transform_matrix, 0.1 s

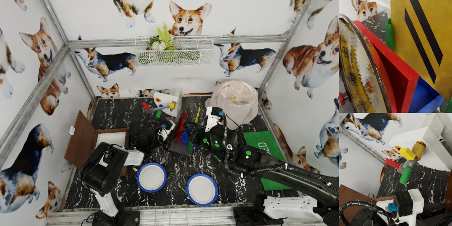R 268 -16 336, 83 51 -25, 24 -71 -66, 35. L 360 37 133, 55 -79 -27, -82 -57 -1, 19. Camera -128 69 894, 63 -1 -77, -3 -100 -1
right matrix: 0.511 0.236 0.827 0.268 -0.488 -0.711 0.505 -0.016 0.707 -0.662 -0.248 0.336; gripper: 0.035
left matrix: 0.141 -0.824 0.548 0.360 -0.230 -0.566 -0.792 0.037 0.963 -0.015 -0.269 0.133; gripper: 0.019

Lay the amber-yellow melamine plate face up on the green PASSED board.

right matrix: 0.511 0.236 0.827 0.268 -0.488 -0.712 0.505 -0.015 0.708 -0.661 -0.249 0.336
left gripper: 0.000
